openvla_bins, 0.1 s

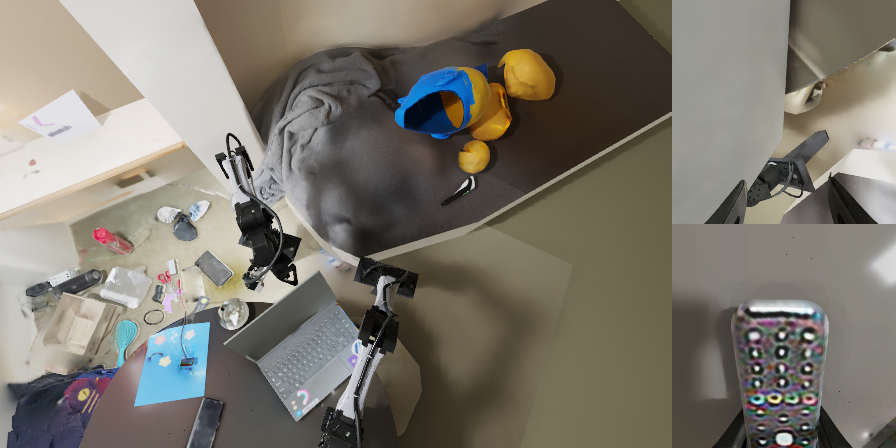R 9 610 1053, -5 48 88, -94 -33 13, 39. L -142 170 1076, 42 74 53, -51 -29 81, 56. Camera 1223, 0 -34 -94

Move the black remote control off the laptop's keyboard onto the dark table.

129 129 127 127 128 127 0 128 129 128 128 129 129 154
